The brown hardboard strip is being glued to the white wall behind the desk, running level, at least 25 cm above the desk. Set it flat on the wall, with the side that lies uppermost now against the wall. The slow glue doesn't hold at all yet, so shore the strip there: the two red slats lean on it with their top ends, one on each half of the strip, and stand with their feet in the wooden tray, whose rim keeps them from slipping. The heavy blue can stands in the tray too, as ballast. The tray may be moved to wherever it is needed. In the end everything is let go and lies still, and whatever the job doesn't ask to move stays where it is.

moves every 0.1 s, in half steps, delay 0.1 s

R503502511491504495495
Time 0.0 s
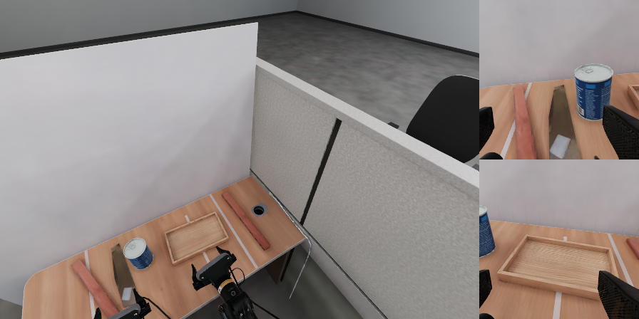C543 R472704337445531578581495559100 L408699303446524581584511553100

R503502523485508489495
R508504555471516479484
R511502582459522470487
R515510616454522467480
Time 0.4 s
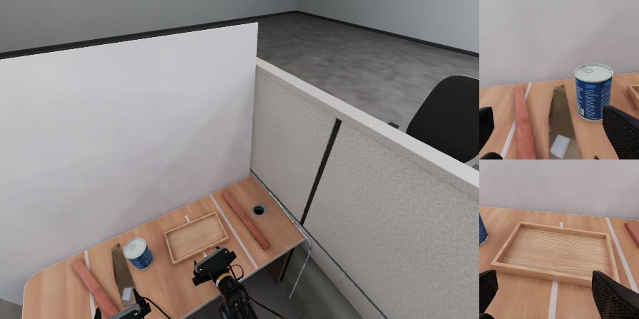C543 R473707342453547575584496555086 L408699303446524581584511553100

R518522636453520469485
R521540642455514475481
R524552642458512481487
R528566635462506486483
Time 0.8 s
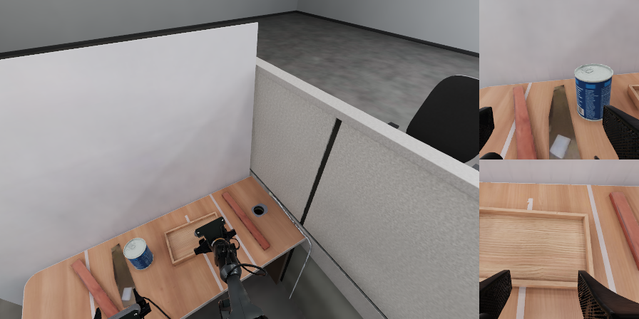C543 R476711363472573562589496545060 L408699303446524581584511553100

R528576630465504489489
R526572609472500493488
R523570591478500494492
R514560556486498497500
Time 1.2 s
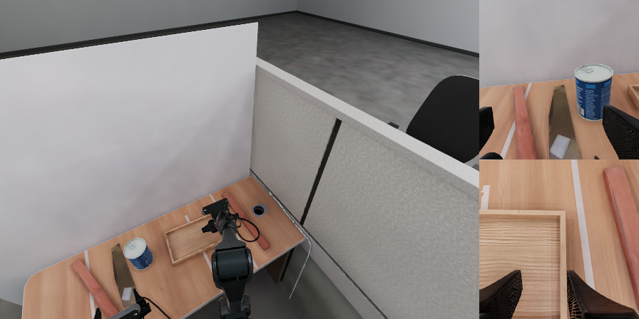C543 R480723384478586547590499543041 L408699303446524581584511553100

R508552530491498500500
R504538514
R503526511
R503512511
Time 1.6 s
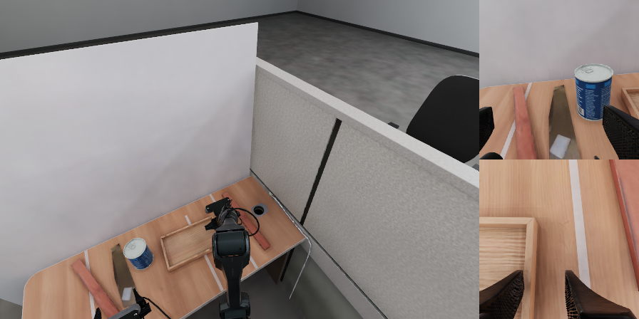C543 R481732389478589541590502544039 L408699303446524581584511553100

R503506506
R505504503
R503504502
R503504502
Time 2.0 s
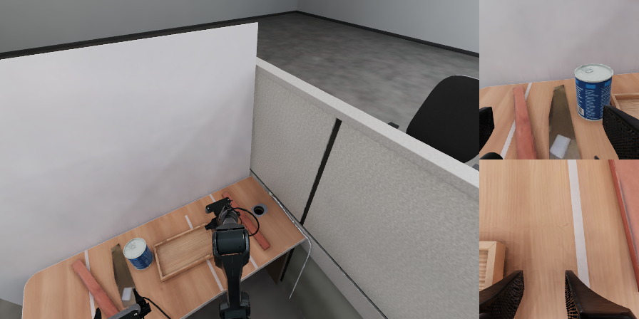C543 R481732390478588542590502544039 L408699303446524581584511553100

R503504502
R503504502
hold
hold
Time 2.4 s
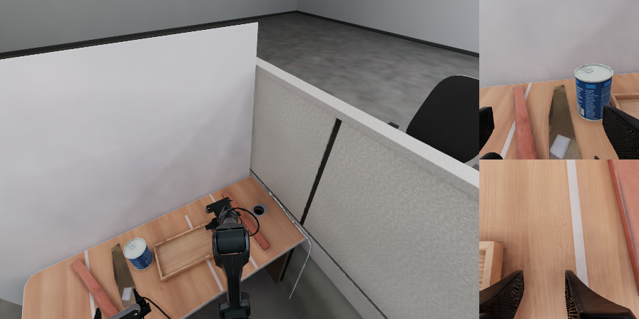C543 R481733390478588542590501544039 L408699303446524581584511553100

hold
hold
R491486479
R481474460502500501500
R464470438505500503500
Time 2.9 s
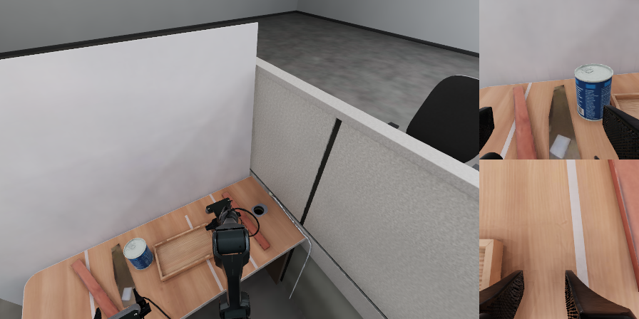C543 R481733388478588542590502543039 L408699303446524581584511553100

R447472427505496503500
R455494441
R470512460503498499500
R483516477
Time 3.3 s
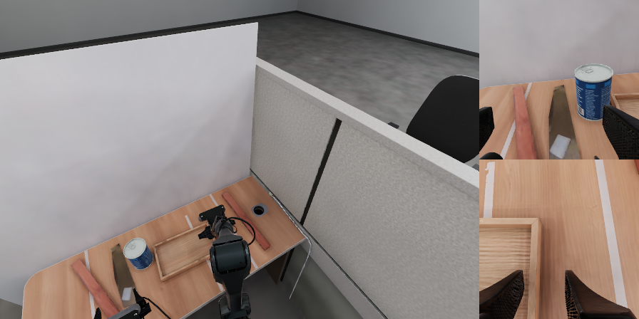C543 R475731378477588542590502544039 L408699303446524581584511553100

R489514487502500497500
R494506494
R495502497
R497500498
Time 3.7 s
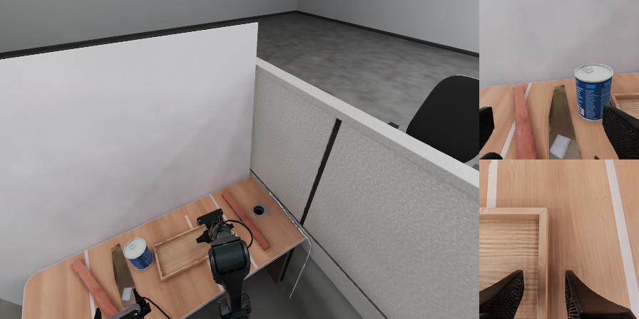C543 R474733375479588543590501543039 L408699303446524581584511553100

R497500498
R497500498
R497500498
R497500498
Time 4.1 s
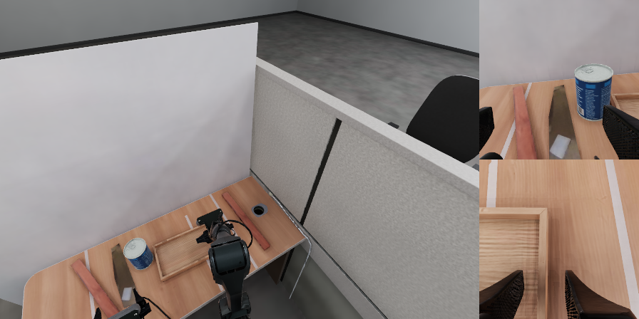C543 R473733375479588543590500543039 L408699303446524581584511553100

hold
hold
hold
hold
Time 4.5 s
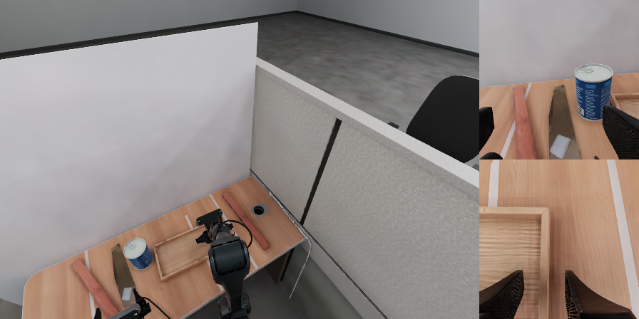C543 R473733375479588543590500544039 L408699303446524581584511553100

R500512500
R497524501
R497526501
R497522501502498501500
R499512502502498501461
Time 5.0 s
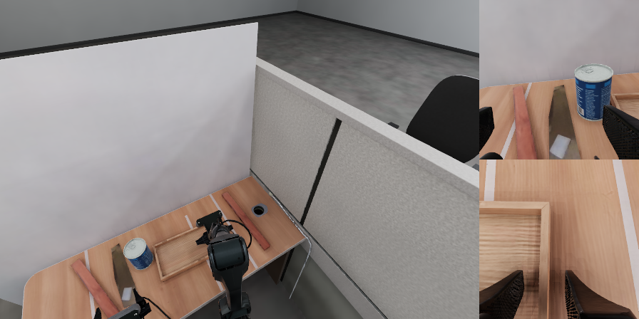C543 R473736375479588543590500544039 L408699303446524581584511553100

R501504503502500501461
R503502504500502500478
R502502501500502500494
R502502501499502502494
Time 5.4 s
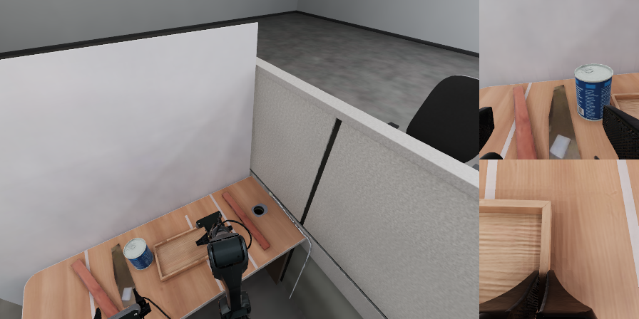C543 R473737375478588543589500545008 L408699303446524581584511553100

R503502502499502502494
R509500521500500500494
R517500539
R521500565498498499494
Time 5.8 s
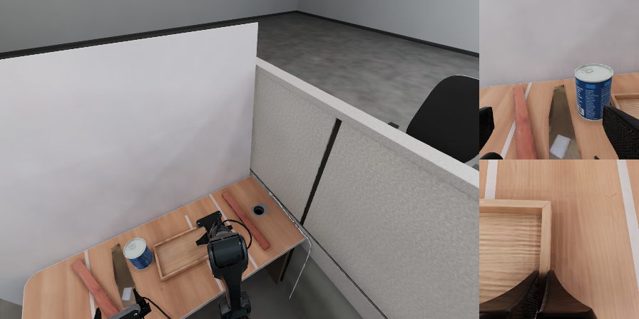C543 R473737377478587543589500546008 L408699303446524581584511553100

R522500579498496499494
R511498579500494500494
R503498573498492499494
R497498555497492501494
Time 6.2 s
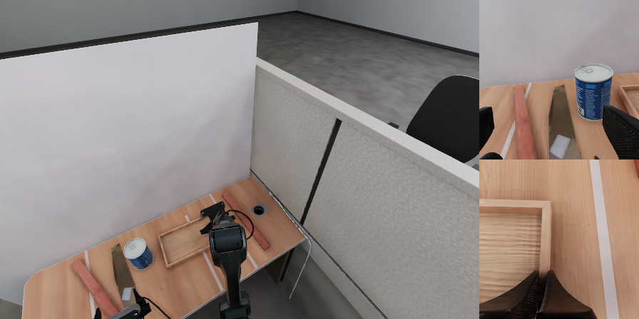C543 R475737389477587543588500547008 L408699303446524581584511553100

R497498542497494501494
R500498530
R499498522
R500498512
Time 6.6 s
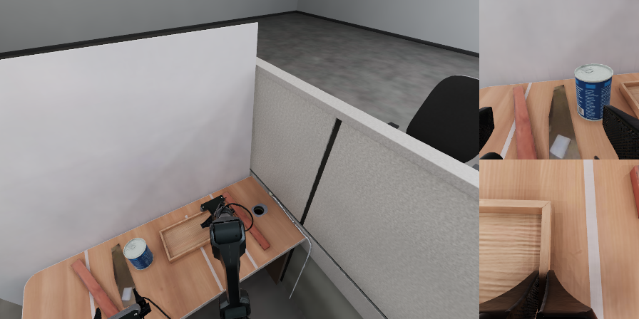C543 R474737396476587542587500550008 L408699303446524581584511553100

R502500505
hold
hold
hold
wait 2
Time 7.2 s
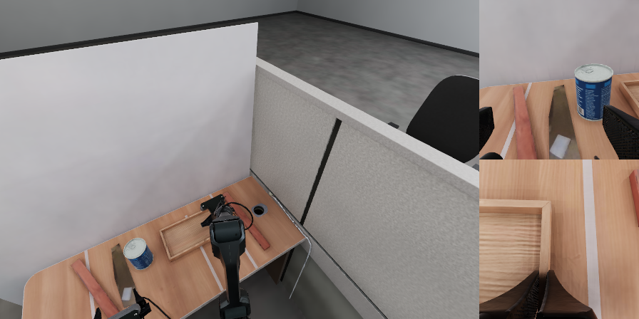C543 R474737397476587542587500550008 L408699303446524581584511553100

hold
hold
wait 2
R499494497500498500520
R497490496500500500520
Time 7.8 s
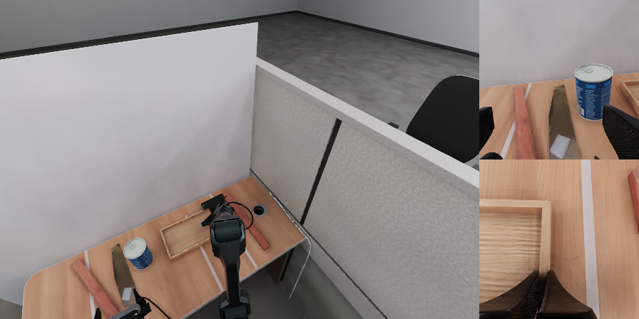C543 R474737397476588542587501550011 L408699303446524581584511553100

R502466501503500499523 L500498509494502494500
R504442505505498498511 L497496517485504489500
R543424522507496499513 L495490541472510480500
R582418534509494500509 L493482562463514472500
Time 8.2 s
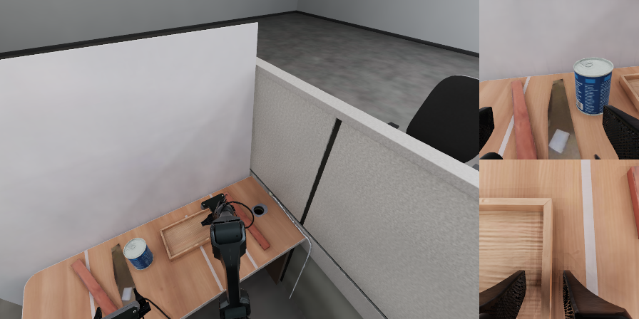C543 R476734397476589539587502549038 L407700304448532579585511551100

R616434542510492499511 L488488594457516467500
R628450542512490500508 L486496616454516463500
R614468534511488501509 L485514629454512467500
R595484526510488503505 L486524632455510470500
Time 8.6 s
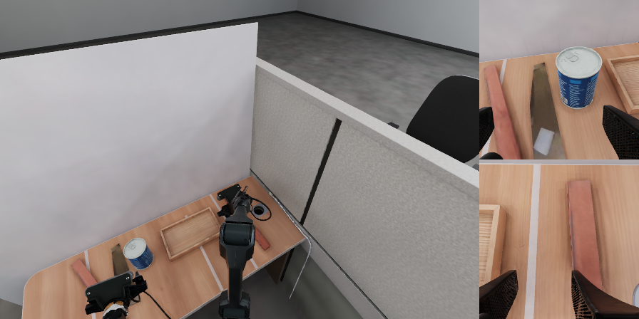C543 R495725403474587542586501550052 L405699320464560572591505541100

R557506513506490501500 L489530613464506475500
R527520508506492501500 L491530594471504482500
R505522507504494500500 L498526565480502487500
R499518506505496498500 L500520548487502490500
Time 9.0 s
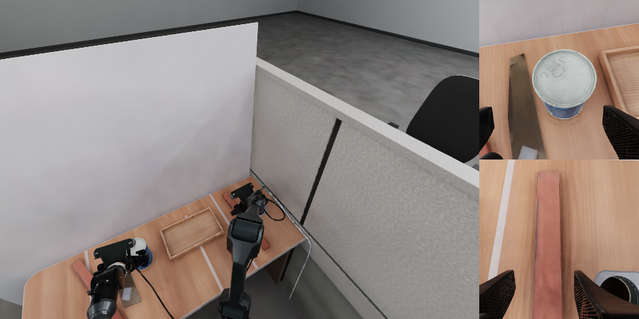C543 R506726405471586543585502553056 L402704338476578558593501537100

R497510505 L502514533491502492500
R499504506 L502508524493502496500
R499500506 L503504515
R497500505 L504500509
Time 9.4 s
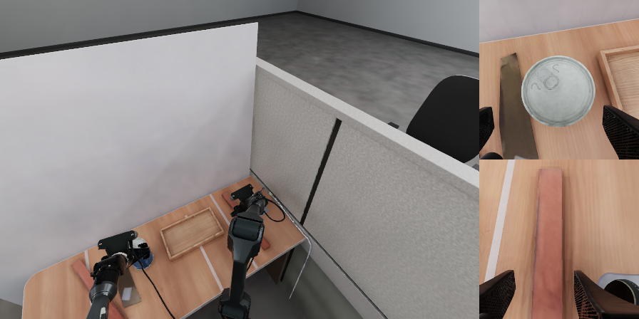C543 R506728405470585543584502554056 L402707343479581554593500536100

R497498505 L504500505
R497498505 L504498505
L503498504
L503498504
